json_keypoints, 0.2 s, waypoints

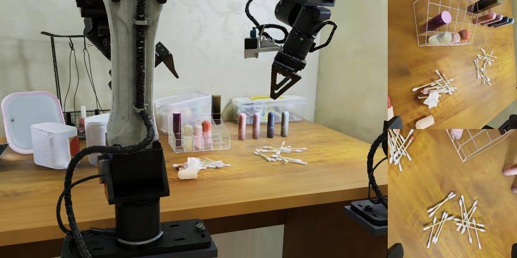R 335 -125 164, 23 32 -92, 89 -45 7, 93. L 314 159 178, 39 -62 -68, -7 -76 65, 93. Camera -484 261 292, 94 -22 -25, -22 -97 0
{"right": {"points": [307.2, -163.1, 274.6, 284.7, -99.4, 160.4, 385.7, -150.1, 168.5]}, "left": {"points": [266.9, 232.9, 259.7, 310.5, 116.0, 214.6, 318.1, 202.1, 141.3]}}

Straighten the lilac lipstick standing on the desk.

{"right": {"points": [296.3, -161.0, 272.0, 275.7, -98.8, 156.5, 375.9, -152.3, 166.0]}, "left": {"points": [266.9, 232.9, 259.8, 310.4, 115.7, 214.8, 318.2, 202.1, 141.2]}}
